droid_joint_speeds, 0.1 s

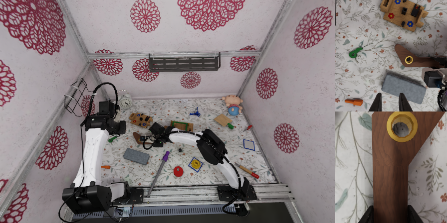R joints 55 134 102 -28 -1 -38, 323 158 31, 28 42 -86, 95 -1 31, 36. L joints 4 73 79 -69 2 3, 287 319 253, 46 0 -89, -1 -100 0, 21. Camera -133 65 891, 64 -1 -77, -3 -100 -1

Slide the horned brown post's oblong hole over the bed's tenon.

[-0.08, -0.32, -0.74, 0.89, -0.09, 0.35, 1.00, -0.25, -0.29, -0.39, 0.42, 0.09, -0.21, 0.57]
